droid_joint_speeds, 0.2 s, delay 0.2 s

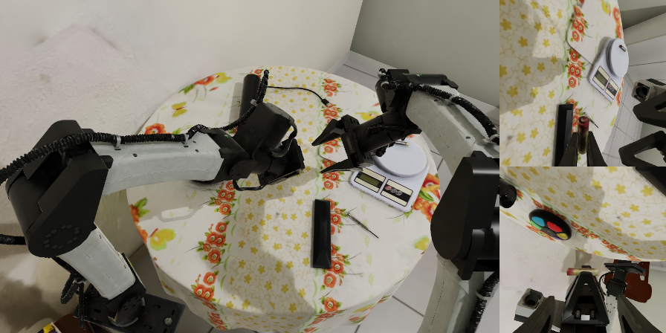R joints 15 118 106 -73 -48 68, 362 -41 178, -15 73 -66, -80 -48 -35, 60. L joints -36 89 57 -10 4 -60, 348 5 147, 57 -49 -66, 15 -73 67, 9. Camera -113 -15 712, 60 17 -78, 27 -96 0

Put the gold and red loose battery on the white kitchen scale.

[0.08, -0.01, -0.15, 0.22, 0.02, 0.19, 0.35, 0.00, 0.00, 0.00, 0.00, 0.00, 0.00, 1.00]
